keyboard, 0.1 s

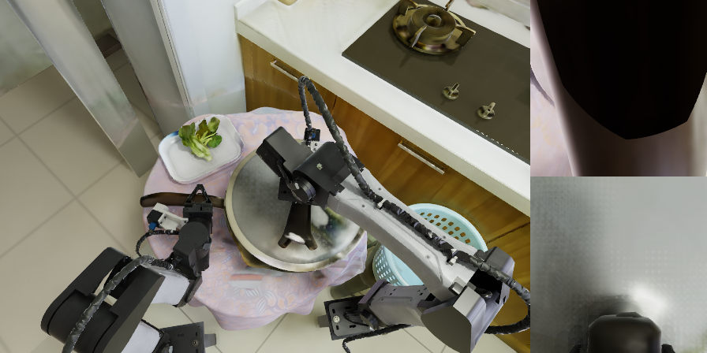R 75 650 276, 5 94 35, 99 0 -15, 45. L -171 751 308, -8 22 97, 13 -96 23, 35. Camera 843, -1 91 42, 100 1 0

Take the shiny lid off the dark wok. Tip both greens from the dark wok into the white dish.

R> a2 f5 s2 x45 L> x35
